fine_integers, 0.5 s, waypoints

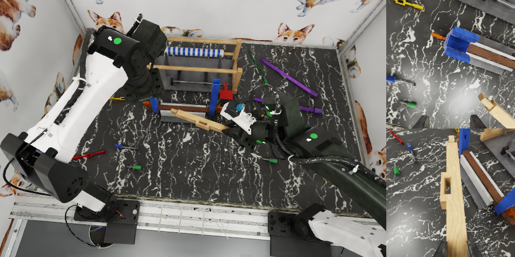R 241 -47 185, 29 73 -62, 93 -36 1, 18. L 306 187 231, 21 2 -98, 37 -93 6, 39. Camera -33 35 801, 40 3 -92, 8 -100 1
24133,-4711,18526,-20225,-13892,-9929,1773,30649,18696,23119,30425,5902,3360,3907

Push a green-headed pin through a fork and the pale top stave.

33503,-1665,27981,-18362,-14509,-9719,0,25906,19448,19311,29483,11376,2610,3920
